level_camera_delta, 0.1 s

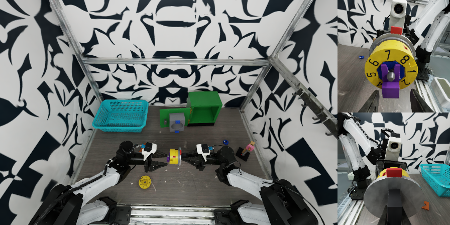R 77 632 268, -100 -5 2, 2 1 100, 14. L -12 649 262, 100 6 -2, -1 -14 -99, 45. Camera 873, 1 76 65, 100 -1 0

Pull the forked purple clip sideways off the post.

R500500500500500500486 L502495504501499500499
